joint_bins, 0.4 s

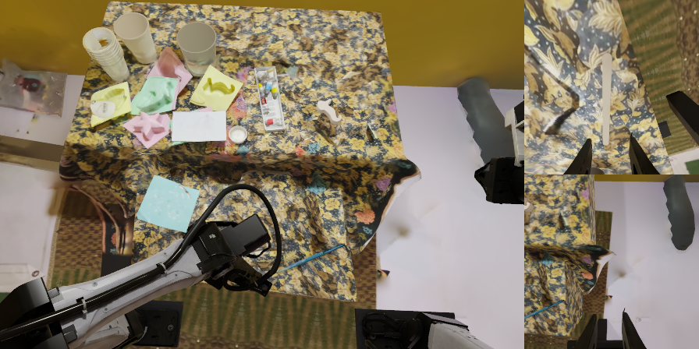R joints -9 77 99 -84 -3 -8, 276 -344 308, 46 -1 -89, 0 -100 2, 20. L joints -56 88 53 -56 -1 63, 142 112 54, 3 2 -100, -88 48 -1, 32. Camera 74 23 816, 35 1 -94, 4 -100 0

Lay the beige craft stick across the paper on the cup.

122 131 131 126 126 125 55 129 127 128 128 129 127 87
